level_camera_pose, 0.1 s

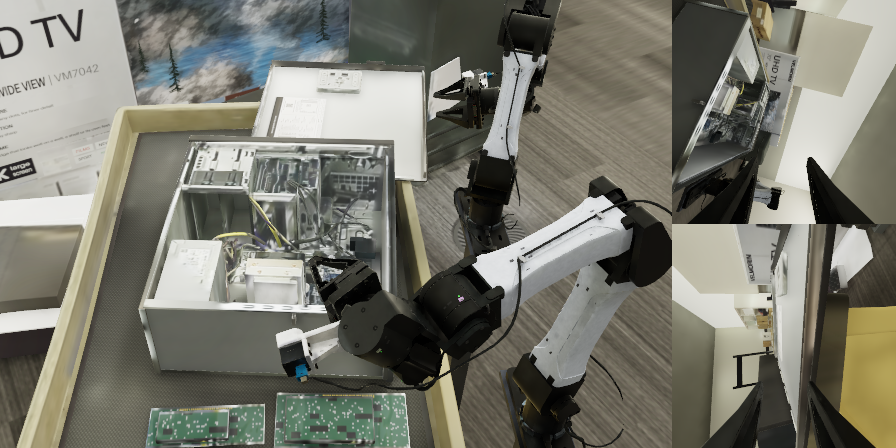R 232 901 1372, -96 21 19, 20 98 -3, 48. L -16 687 647, -58 14 80, -25 -97 -2, 51. Camera 1012, 0 68 74, 100 0 0
R558725593404521519520598497048 L496672412442514580475403498051

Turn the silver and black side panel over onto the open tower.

R558724593404518520518598495047 L497669412443511581479402499052
